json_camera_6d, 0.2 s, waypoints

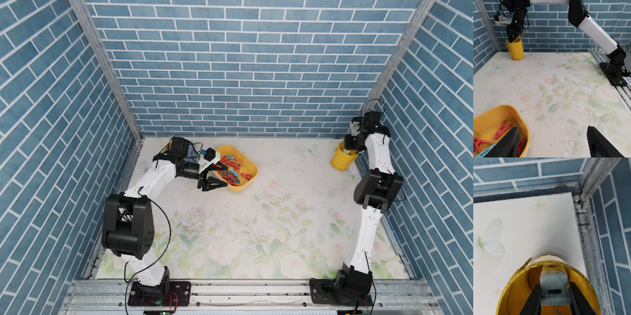R 534 -55 1055, 9 14 99, 99 8 -10, 29. L -44 67 799, 96 18 21, 0 75 -66, 69. Camera 881, 2 -64 -77
{"right": {"position": [0.534, -0.055, 1.055], "rotation": [0.093, -0.987, 0.131, 0.992, 0.080, -0.100], "gripper": 0.029}, "left": {"position": [-0.044, 0.067, 0.799], "rotation": [0.281, -0.637, -0.718, 0.002, 0.749, -0.663], "gripper": 0.069}}

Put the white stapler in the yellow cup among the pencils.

{"right": {"position": [0.529, -0.044, 1.068], "rotation": [0.078, -0.983, 0.166, 0.994, 0.064, -0.091], "gripper": 0.000}, "left": {"position": [-0.044, 0.067, 0.799], "rotation": [0.281, -0.638, -0.717, 0.002, 0.748, -0.664], "gripper": 0.070}}
